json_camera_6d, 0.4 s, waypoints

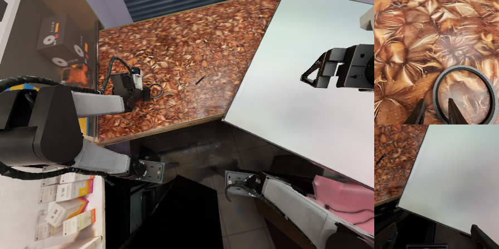R 319 -103 272, 13 -18 98, 99 11 -11, 93. L -216 -181 639, 11 -47 88, 99 6 -10, 31. Camera 567, -7 -29 -95
{"right": {"position": [0.319, -0.103, 0.272], "rotation": [0.089, -0.977, -0.195, 0.988, 0.112, -0.107], "gripper": 0.093}, "left": {"position": [-0.216, -0.181, 0.639], "rotation": [0.007, -0.883, -0.469, 0.994, 0.059, -0.096], "gripper": 0.031}}

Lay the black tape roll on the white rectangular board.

{"right": {"position": [0.319, -0.103, 0.272], "rotation": [0.089, -0.977, -0.194, 0.988, 0.112, -0.107], "gripper": 0.093}, "left": {"position": [-0.215, -0.176, 0.655], "rotation": [0.017, -0.891, -0.453, 0.994, 0.065, -0.090], "gripper": 0.027}}
